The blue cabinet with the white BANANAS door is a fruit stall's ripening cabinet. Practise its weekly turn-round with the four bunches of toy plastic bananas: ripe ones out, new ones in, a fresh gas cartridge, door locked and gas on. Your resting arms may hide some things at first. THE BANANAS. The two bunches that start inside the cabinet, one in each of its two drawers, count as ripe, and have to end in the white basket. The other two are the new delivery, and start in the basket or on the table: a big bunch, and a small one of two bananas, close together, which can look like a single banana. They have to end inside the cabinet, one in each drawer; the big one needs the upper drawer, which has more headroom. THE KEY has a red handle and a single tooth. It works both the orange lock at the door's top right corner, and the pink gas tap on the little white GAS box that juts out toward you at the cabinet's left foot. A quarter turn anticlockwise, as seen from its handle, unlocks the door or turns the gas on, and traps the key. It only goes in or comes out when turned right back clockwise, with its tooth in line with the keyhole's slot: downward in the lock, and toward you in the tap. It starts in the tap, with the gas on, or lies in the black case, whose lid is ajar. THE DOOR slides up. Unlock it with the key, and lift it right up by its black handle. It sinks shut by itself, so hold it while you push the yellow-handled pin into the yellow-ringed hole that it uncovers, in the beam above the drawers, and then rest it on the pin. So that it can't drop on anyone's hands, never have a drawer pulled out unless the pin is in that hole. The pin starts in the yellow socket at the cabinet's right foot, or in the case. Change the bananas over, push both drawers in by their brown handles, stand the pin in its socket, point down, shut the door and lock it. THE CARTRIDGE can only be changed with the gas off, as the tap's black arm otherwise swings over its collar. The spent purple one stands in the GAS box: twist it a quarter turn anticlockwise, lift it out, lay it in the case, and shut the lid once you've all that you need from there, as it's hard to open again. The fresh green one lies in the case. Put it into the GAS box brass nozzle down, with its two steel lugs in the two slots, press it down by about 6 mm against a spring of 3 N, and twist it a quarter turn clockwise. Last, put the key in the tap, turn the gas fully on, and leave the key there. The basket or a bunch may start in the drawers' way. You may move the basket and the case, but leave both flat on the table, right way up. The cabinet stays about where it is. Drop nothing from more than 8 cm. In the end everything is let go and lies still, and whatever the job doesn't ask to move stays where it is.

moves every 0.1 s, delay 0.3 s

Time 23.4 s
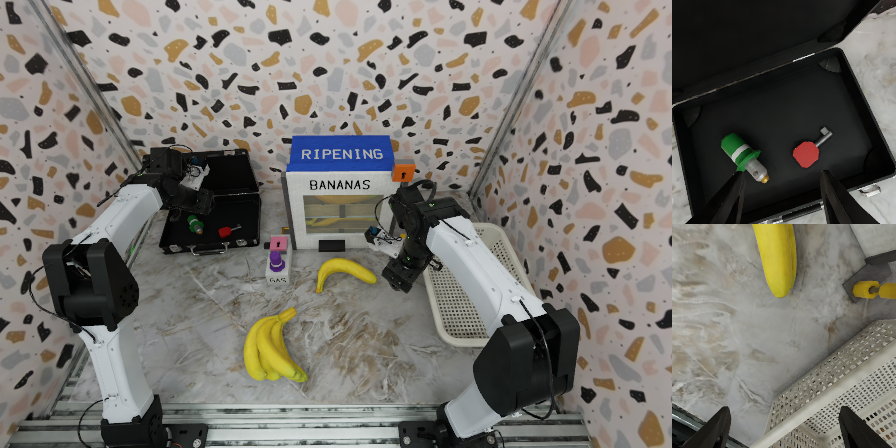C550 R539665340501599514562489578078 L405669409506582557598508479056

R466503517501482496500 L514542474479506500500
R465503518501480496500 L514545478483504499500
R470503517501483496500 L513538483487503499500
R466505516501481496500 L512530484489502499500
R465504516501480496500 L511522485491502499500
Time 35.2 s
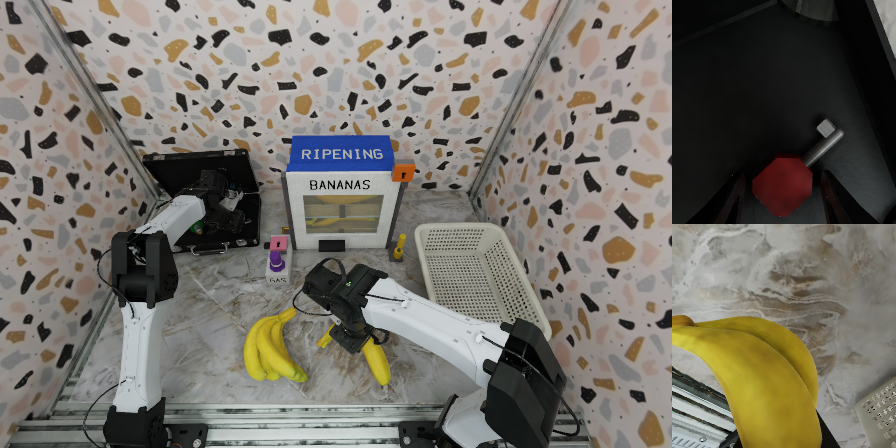C550 R514678309511599511565484575032 L419700413509591541597502475056

R501498499
R501498499
R501498499
R501498499
R501499499
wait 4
R500505513499498501490 L500501500500500500460
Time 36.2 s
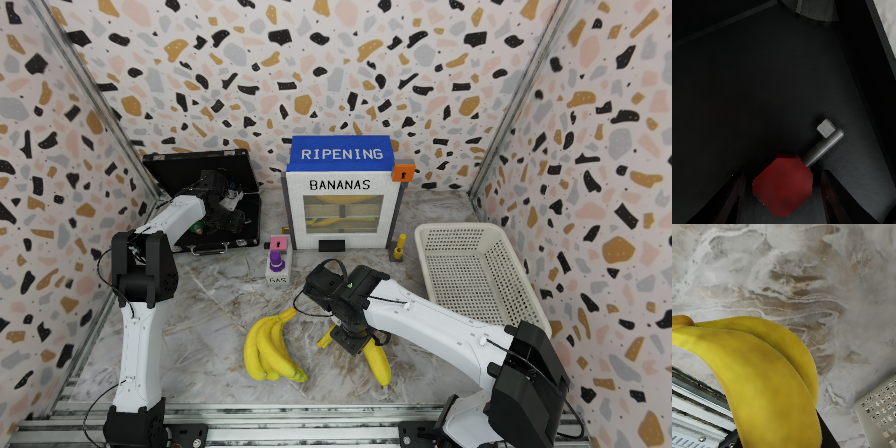C550 R514678308511599512564484575032 L419700413509591541597502475056

R499509527498496502490 L500501500500500500460
R497514539497495503490 L501501499499500499462
R493518546496494504490 L501501499499500499462
R488512535497493506490 L501501499499500499462
R487520525499493506490
R488530517499494506490
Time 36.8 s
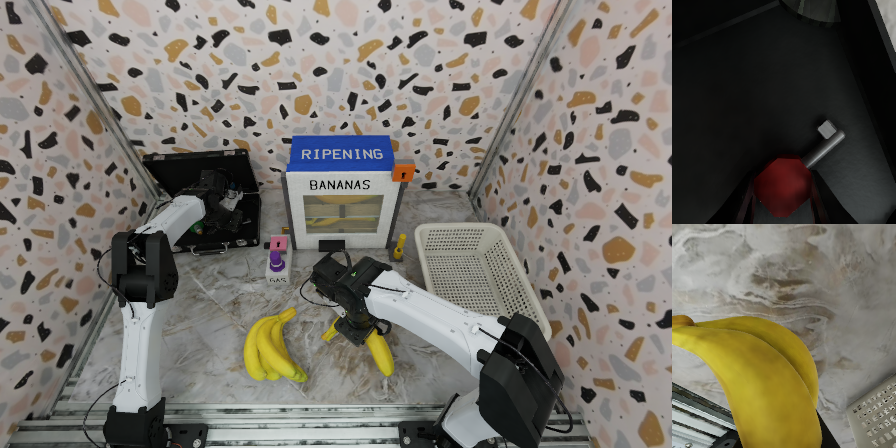C550 R517680315512599510564485575032 L419700413508591541597503475039

R490530512499496504490
R493535507498497503490
R492533507499498503490
R493525506499499503490 L501487498500500499490
R493517506499499503490 L501473497502500499490
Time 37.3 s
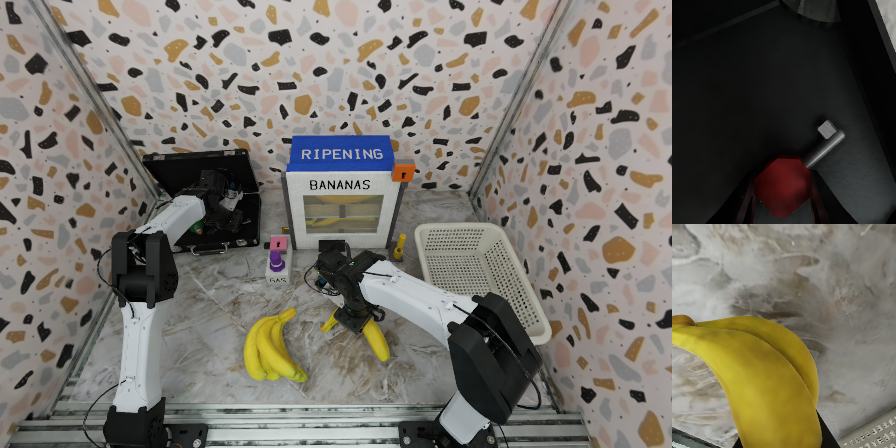C550 R515688322509599509560487579032 L419700413508591541597503475039

R494509505499500503490 L501460490
R495506504499500503490 L501448484503500499490
R497506502 L501445472503500500490
R497506502 L500442466505500500490
R497506501 L501444464507500500490
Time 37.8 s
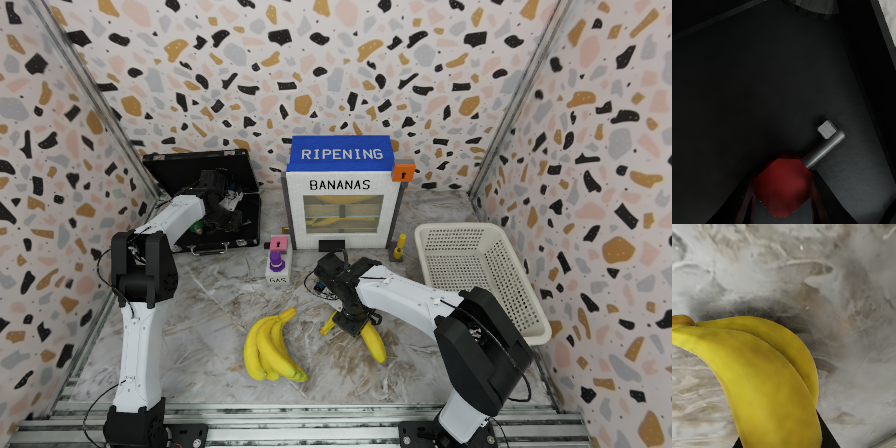C550 R514694323508599510560487579032 L419700411509592538597502475039

R498506501 L502451480509500500490
R498506501 L502460482510500499490
R498506501 L502469476509500499490
R498506501 L502473466508499500490
R498506501 L503468482510499499490
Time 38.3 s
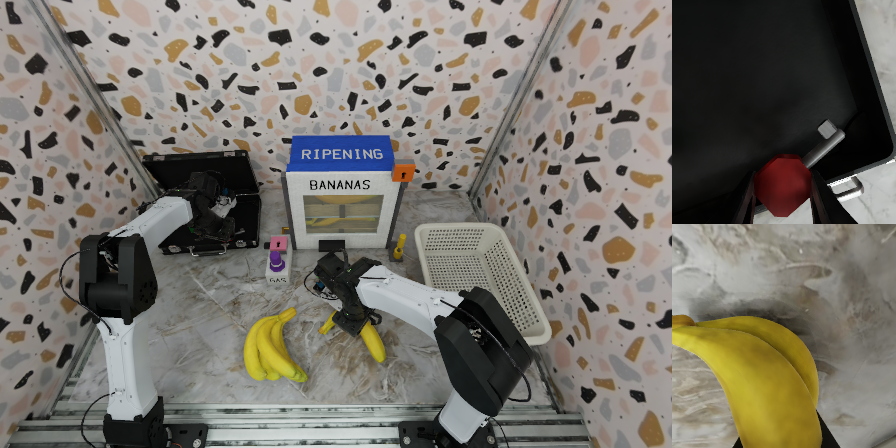C550 R514694323508599511560487579032 L418691395508594534597501474039

R498506501 L503470482511499500490
R498505500 L502474481512499500490
R499503500 L501478469511499500490
R499503500 L501472484512499500490
R499503499 L501475489513499500490
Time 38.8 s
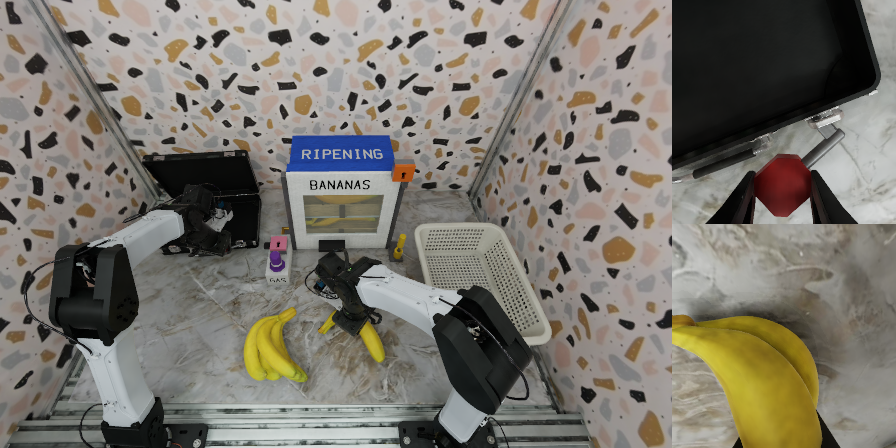C550 R514695323507599510560488579032 L418692380509595531597500474039

R499503500 L501483488513499500490
R499503500 L500492476511499500490
R499503500 L500488486511499500490
R499503499 L501488497513499500490
R499503500 L501490505514499500490
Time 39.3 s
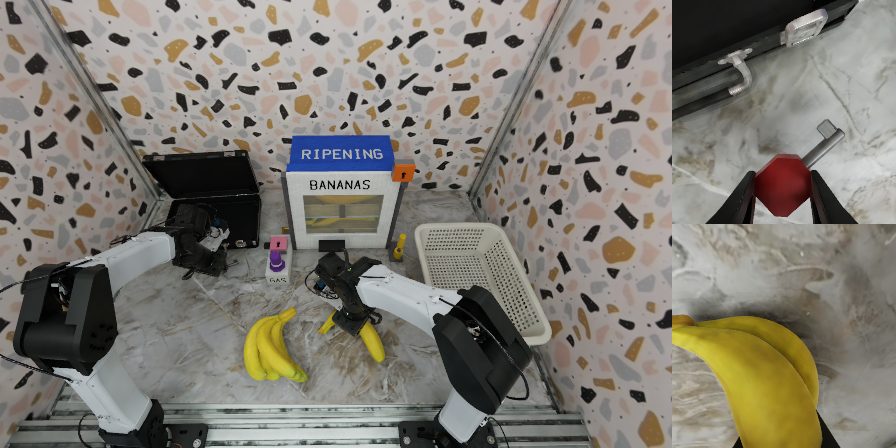C550 R514695323507599510560488579032 L418694365509595530597499474039

R499503500 L501495502513499500490
R499503499 L500494503512499500490
R499503499 L500488509512499500490
R500503499 L501486513512499500490
R500503499 L501489512511499500490
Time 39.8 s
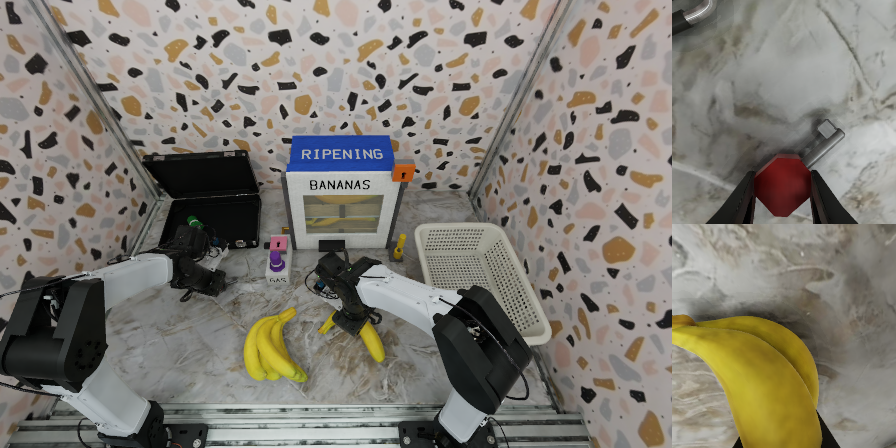C550 R514695323507599510560488579032 L418701356509595530596499474039

R500503499 L500491511510499500490
R500503499 L500494509509499501490
R500503499 L500497508507499501490
R500503499 L500499506506499501490
R500503499 L500499504505499501490
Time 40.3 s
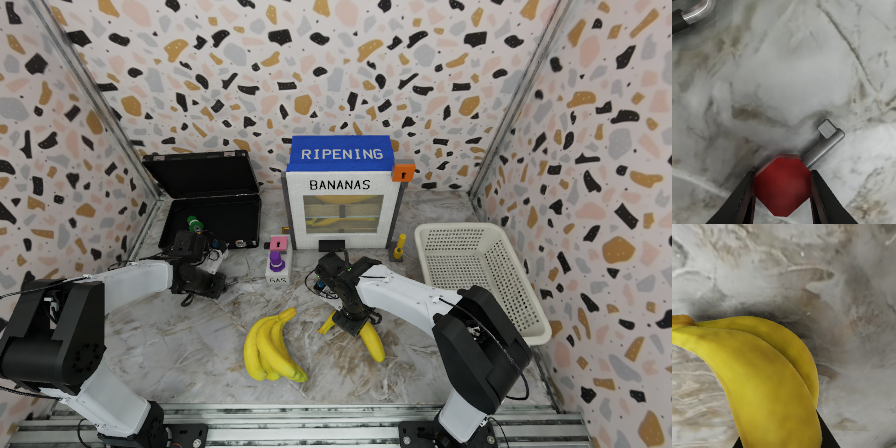C550 R514695323506599510560488579032 L418702357509593534596500474039

R500503499 L499499503504499501490
R500503499 L499499501503499501490
R500503499 L499499500503499501490
R500503499 L499499500503499501490
R500502499
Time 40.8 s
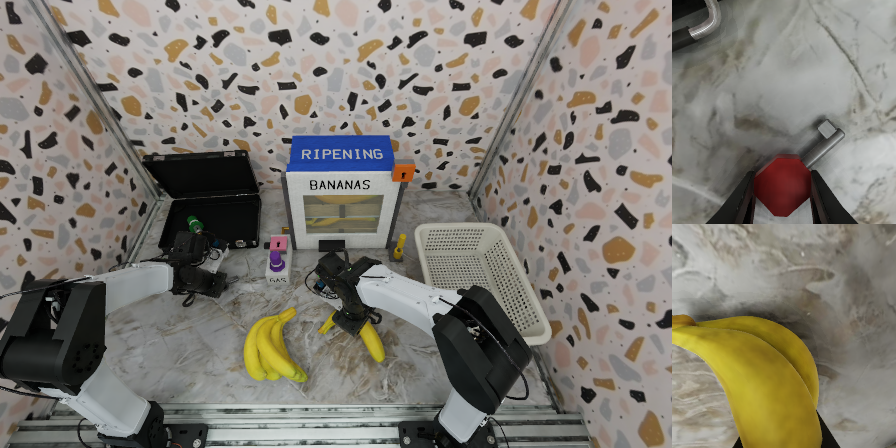C550 R514695323506599509560489579032 L418702359510592538596501474039

R500502499
R500502499
R500502499
R500502499
R500502499 L499499498
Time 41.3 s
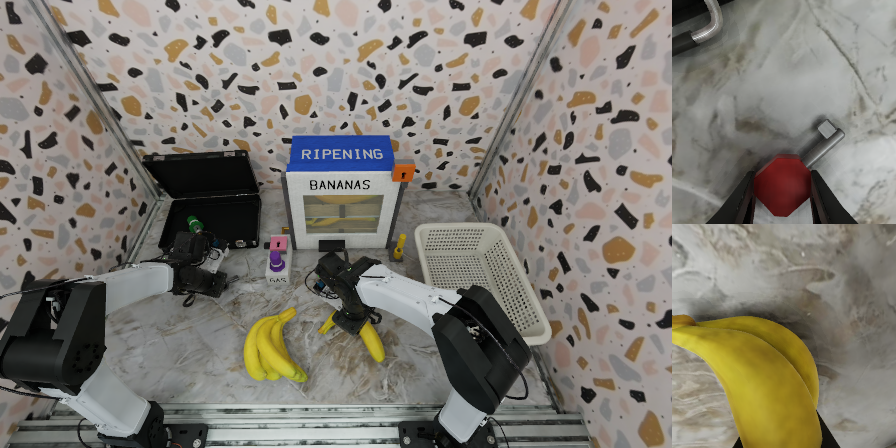C550 R514695323506599509560489579032 L418702359510592539596501474039

R500502499 L499499498
R500502499 L499499498
R500502499 L499499498
R500502499499500500530 L499499498500499501520
R500502499499500500530 L499499498500499501520
R500502499499500500526 L499499498500499500518
R500497500 L498499498
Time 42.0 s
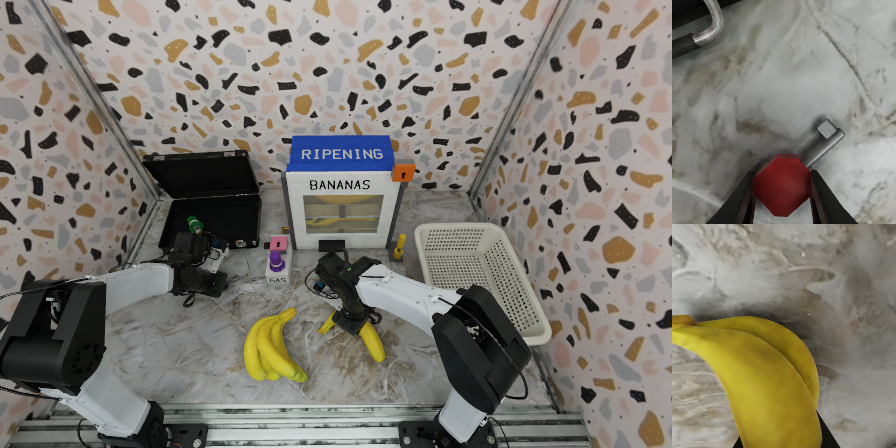C550 R514695323506599509560489580033 L418702360509591540596501474040

R500495501 L497499498
R501495502 L497499498
R501495502 L497499498
R501495502 L497499498
R500495502 L497499498
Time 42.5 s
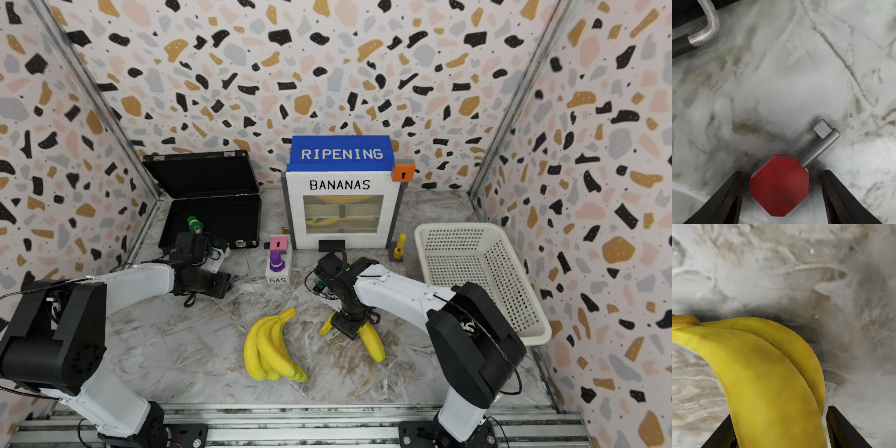C550 R513697323506600507560491580061 L419702359510591540596501473058

R500495501 L497499498
R501495501 L497499498
R501495501 L498499498
R500495501 L497486494501501500500
R500495502 L496473489501503500500
R499480500 L495472491503510498500
R498465499 L495474500508516496500
R498462499 L498482505508516496500
R498452502505500502500 L502488506508518496500
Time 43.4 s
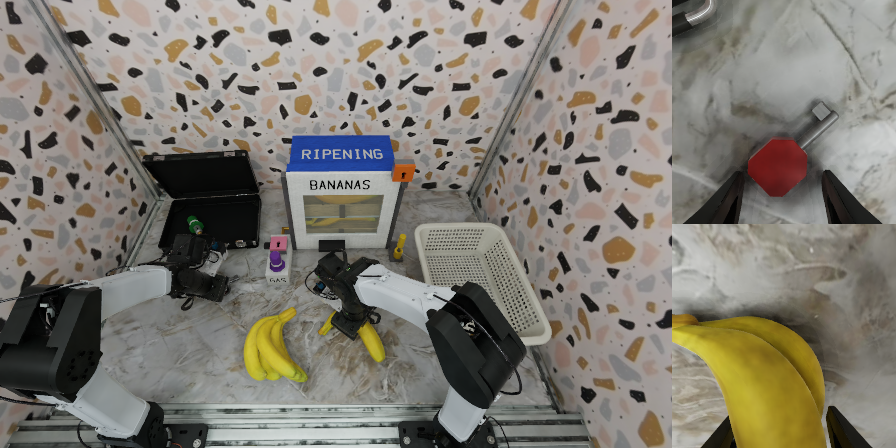C550 R514697323506600506560491580061 L418700356510592537596501473058

R503447500506501503500 L505486509510519495500
R505442500507502504500 L505484510512521494500
R512443506511503508500 L502484511513523494500
R520447512515505511500 L502483512515525493500
R519462511513504509500 L504483513514522494500
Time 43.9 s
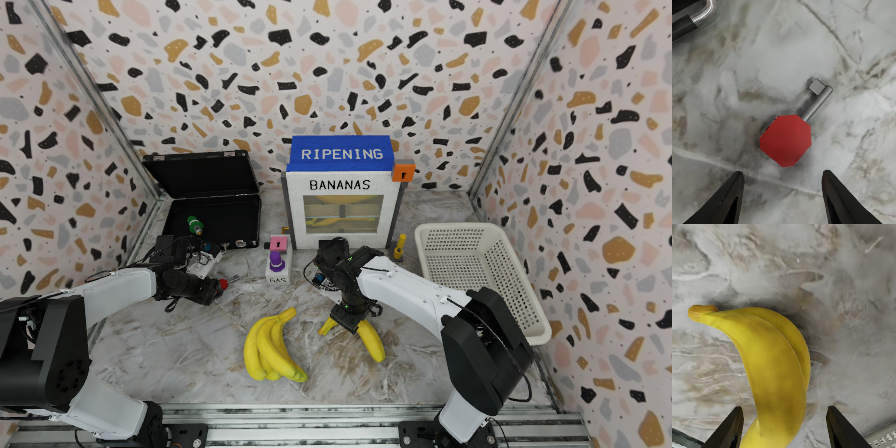C550 R513686323505600508560491579061 L415698354519591537592497460058

R519468512514503510500 L505484512514523494500
R519472514515503512500 L505485511514525493500
R521468519519503515500 L504486510514528492500
R522461525522504518500 L501486511514529492500
R519458527524503518500 L502483512516530492500
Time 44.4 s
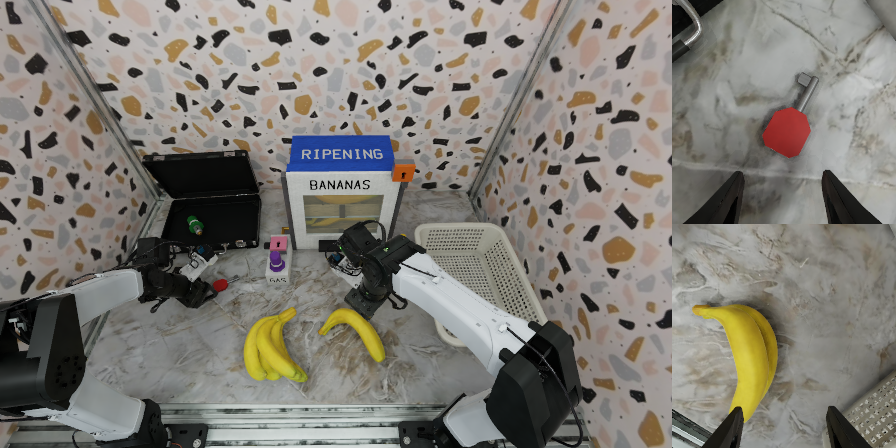C550 R519672328495598521566487574061 L414697354533586538581495442058

R517459527524503518500 L503482511516531491500
R516460527524502518476 L504483509515527492500
R516459527525502518476 L505484508514524492500
R516456528526502519486 L506484507512517494500
R515454528527502519500 L506485508510512495500
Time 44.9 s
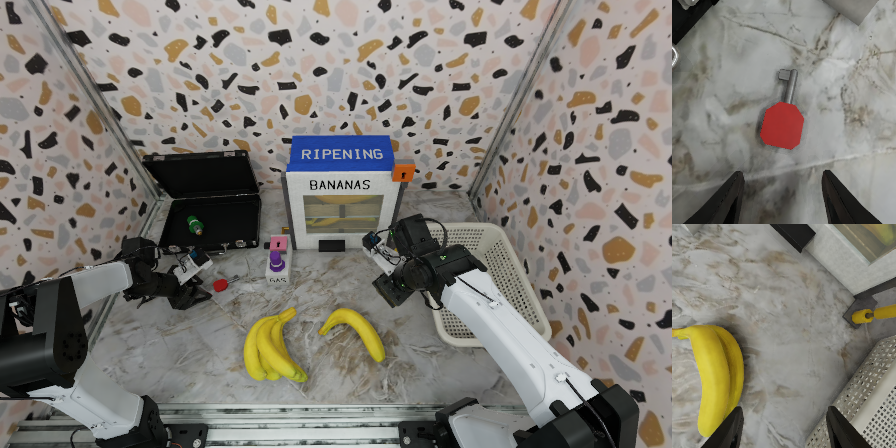C550 R530663337481589542576486564055 L412697355550580533561495421058

R515452528527501518500 L505486509508508496500
R514451527528501518500 L504486511507505496500
R515450527528501518500 L503487512507504496500
R515448526528501518500 L503487512507503497500
R516446526529502518500 L502488512507503497500
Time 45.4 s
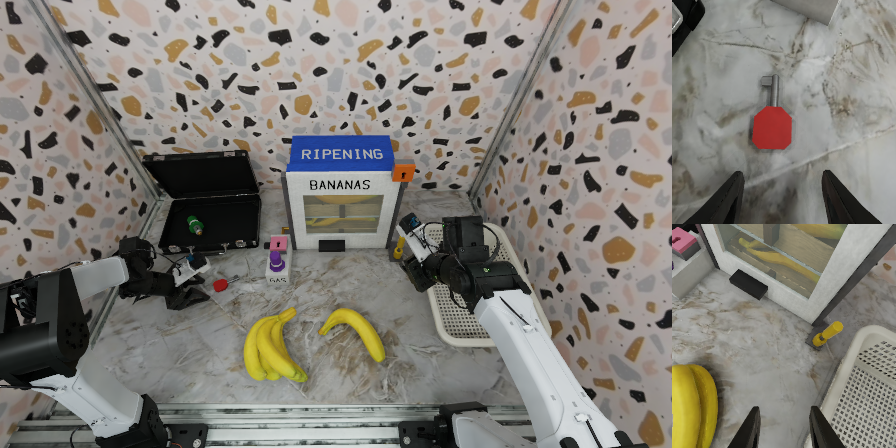C550 R539653348470571563584489553037 L413696355557577529549497413058

R514446524528502517500 L502488512507503497500
R508453517524501513500 L502488512507503497500
R506454514522500511500 L502488512506503497500
R506457512520500510500 L502488512506503497500
R508460511518501509500 L502488512506503497500
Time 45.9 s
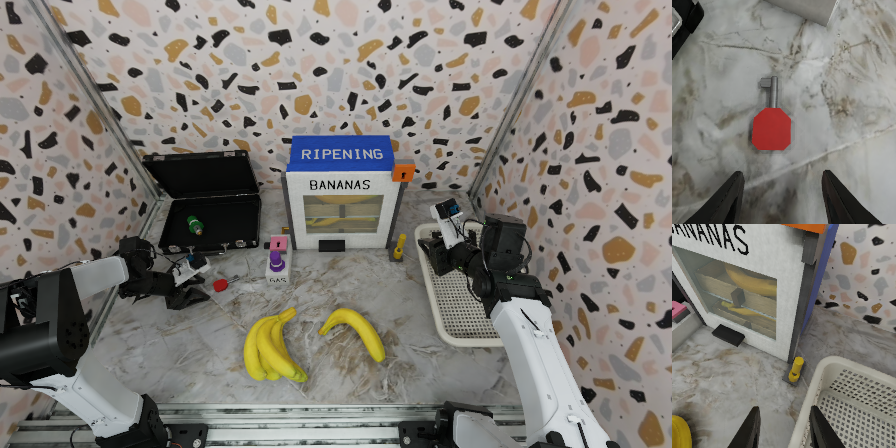C550 R548642358463548580590495544037 L413696355557576529548497412058

R506464510516501508500 L502488512506502497500
R503470508514501506500 L502488512507502497500
R503473507512501505500 L502488512507502497500
R504475505511501504500 L502488512506502497500
R505475505511501504500 L502488512506502497500
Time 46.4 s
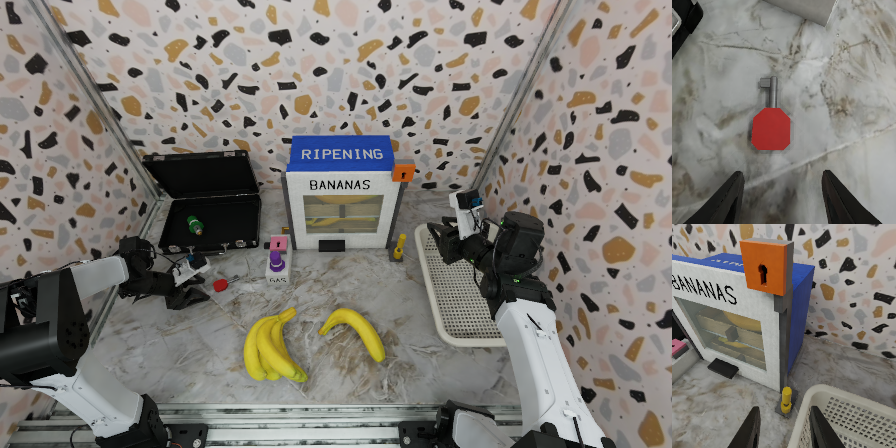C550 R552633364461531587591499541037 L413696354558576529548497412058

R504476505511501504500 L502488512507502497500
R504476505511501504500 L502488512507502497500
R502478503509501503500 L502488512506502497500
R501479501508501502500 L502488512506502497500
R500481500507501501500 L502488512506502497500
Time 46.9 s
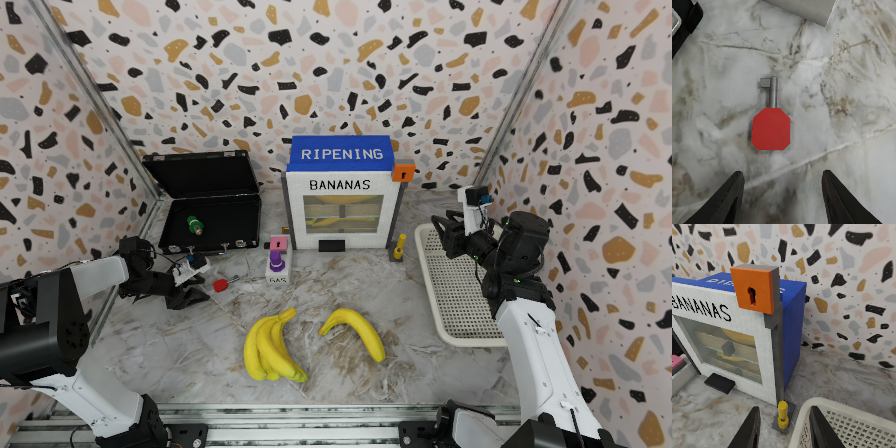C550 R554630366461523589592501540037 L413696354558576529548497412058

R500483499507500501500 L502488512507502497500
R499484499506500500500 L502488512507502497500
R499484499506500500500 L502489511506502497500
R499484499506501500500 L501490510506502498500
R499484499506501500500 L501490510506502498500
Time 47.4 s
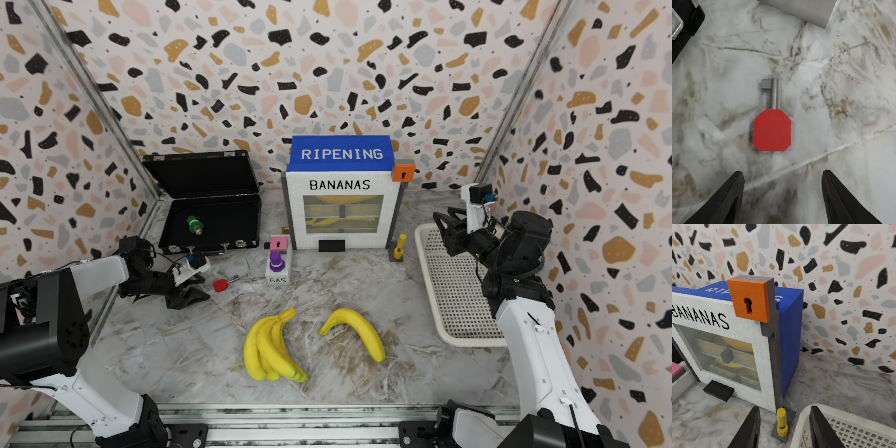C550 R554628367461520590592502539037 L413695355558576529548497412058

R499485499506501500500 L501491510506502498500
R499485499506501500500 L500491510505502498500
R499485499506501500500 L500491510505502498500
R499484499506501500500 L500491510505502498500
R499484499506501500500 L501492509505502498500
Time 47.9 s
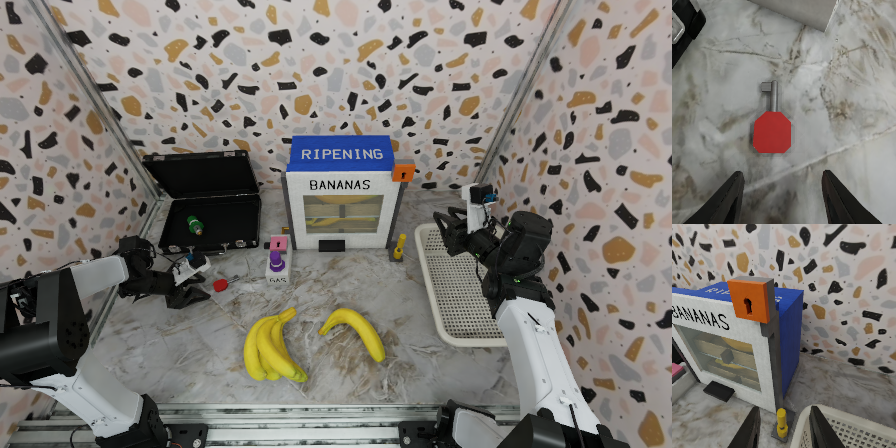C550 R554628367461520590592502539037 L414695355559575530548498412058

R499484499506501500500 L501493508504502498500
R499484499506500500500 L501493506504501498500
R499484499506500500500 L501495505503501499500
R499484499505500500500 L501495505503501499500
R499485499505501500500 L501495505503501499500
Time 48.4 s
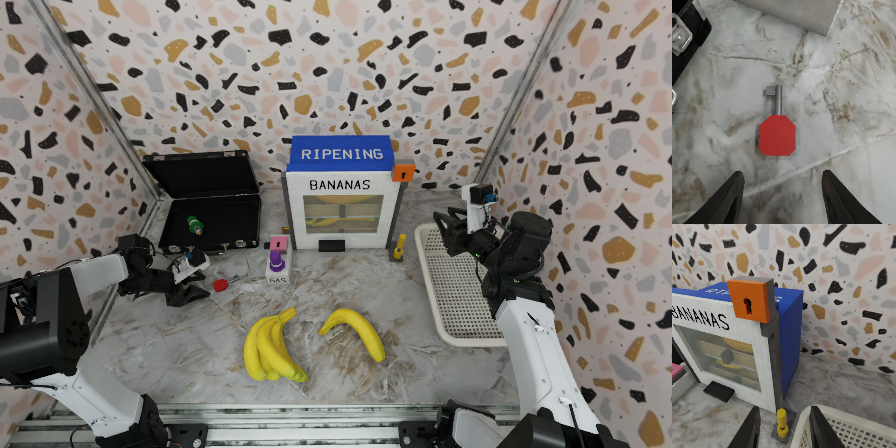C550 R554628367461519590592502539037 L414694356559575531547499412058

R500485499505501499500 L500495505503501499500
R500485499505501499500 L500495505503501499500
R499485499505501500500 L500495505503501499500
R500485499505501500500 L500495505503501499500
R500485499505501499500 L501495505503501499500
R500485499505501499500 L501496504
R500485499505501500500 L500497503
R500485499505501500500 L500498503
R500485499505501500500 L500498502
